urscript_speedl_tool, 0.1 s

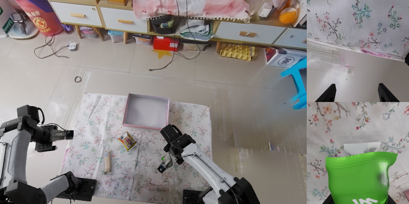R 118 865 110, 1 100 0, -72 1 69, 55. L -445 796 154, -1 100 0, 15 0 -99, 62. Camera 920, 1 91 41, 100 -2 0

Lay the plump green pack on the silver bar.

speedl(in_tool([0.001, 0.005, -0.001, 0.00, 0.00, 0.00]), a=5) # right
rq_move(115) # right
speedl(in_tool([0.000, 0.000, 0.000, 0.00, 0.00, 0.00]), a=5) # left
rq_move(85) # left
